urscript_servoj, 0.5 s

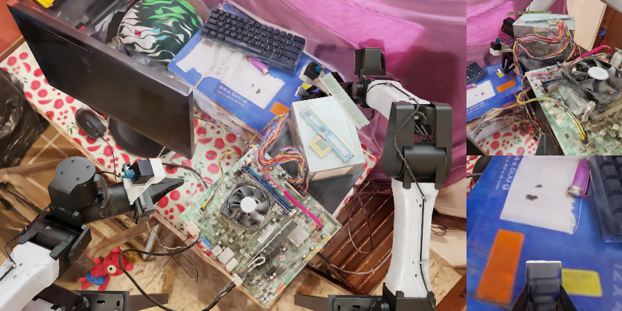R joints -1 156 107 -21 -44 -59, 539 -197 235, 26 69 -67, 92 -39 -4, 22. L joints -20 62 20 15 45 18, 235 98 481, 35 -88 -32, -92 -38 2, 0. Camera 55 -10 1207, 31 1 -95, 2 -100 0
servoj([-0.0129, 2.7248, 1.8744, -0.3646, -0.7625, -1.0273]) # right
rq_move(197) # right
servoj([-0.3479, 1.0828, 0.3566, 0.2570, 0.7846, 0.3201]) # left
rq_move(255) # left

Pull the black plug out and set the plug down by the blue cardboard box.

servoj([0.0007, 2.7671, 1.8679, -0.2684, -0.7823, -1.0087]) # right
rq_move(255) # right
servoj([-0.3470, 1.0860, 0.3637, 0.2533, 0.7812, 0.3243]) # left
